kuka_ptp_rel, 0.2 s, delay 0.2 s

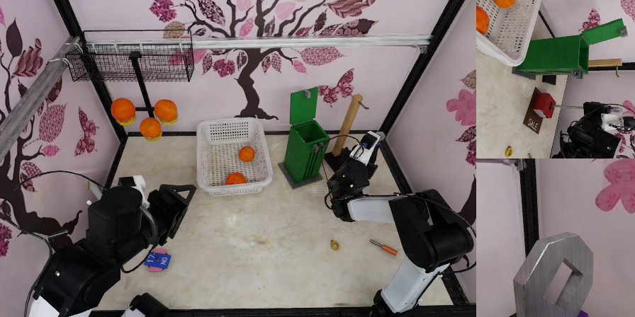R joints 15 100 43 75 61 -16, 424 -335 264, 68 -72 16, -73 -69 0, 24. L joints -32 39 68 -54 0 -78, 180 187 368, 77 -49 -41, 23 -40 89, 59. Camera -139 77 873, 65 -1 -76, -2 -100 -1

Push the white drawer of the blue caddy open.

R: PTP_REL {A1 0.07, A2 0.04, A3 0.25, A4 -0.09, A5 0.46, A6 -0.11}
R: GRIP(0.0)
L: GRIP(60.0)
